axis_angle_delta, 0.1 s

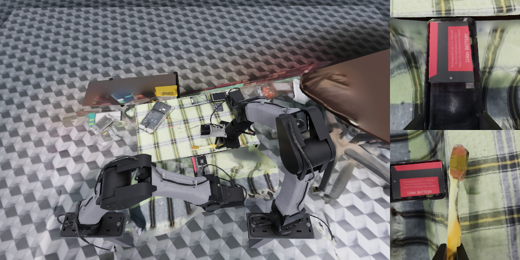R 282 -117 42, -8 46 -88, 99 10 -4, 11. L 152 -58 0, 61 11 -79, 17 -99 0, 53. Camera -156 -50 846, 53 2 -85, 1 -100 -2

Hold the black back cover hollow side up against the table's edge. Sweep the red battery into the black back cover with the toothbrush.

right position: 0.7 -0.1 -0.8; rotation: -0.45 0.88 -0.14 3.5; gripper: 0.0
left position: 0.0 0.0 0.0; gripper: 3.8
